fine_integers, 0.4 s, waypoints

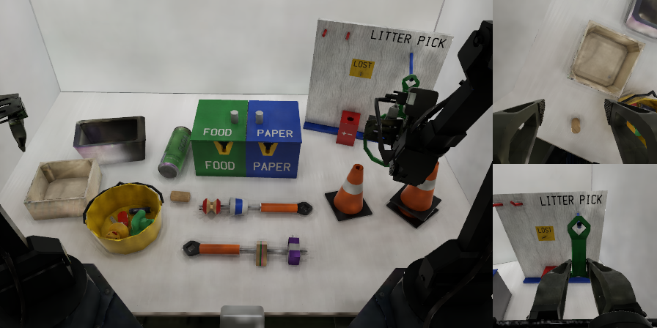R 408 -336 211, 96 -28 -7, -28 -96 -1, 22. L 272 467 211, 13 6 -99, 47 -88 1, 66. Camera -257 -6 697, 72 1 -70, 1 -100 0
40757,-33622,21147,21552,-3203,20050,2217,27172,46745,21130,-30106,-7605,-2193,6640

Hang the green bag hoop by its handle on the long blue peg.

41477,-33956,21249,21457,-3242,20076,0,27175,46716,21136,-30117,-7599,-2199,6640
